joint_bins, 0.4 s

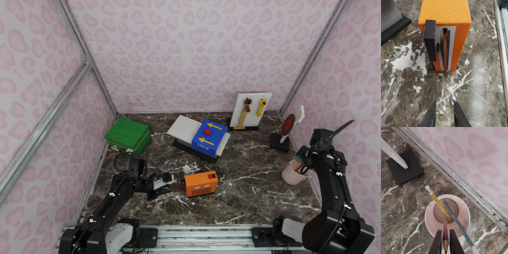R joints -24 70 62 -50 12 19, 270 -459 189, 38 -40 -83, -71 -70 1, 10. L joints -6 60 30 -41 46 66, 180 162 94, 14 -74 -65, -99 -17 -1, 22. Camera -111 64 887, 64 -1 -77, -1 -100 0

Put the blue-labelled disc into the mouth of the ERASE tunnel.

128 128 129 127 128 128 72 128 128 128 128 128 128 61
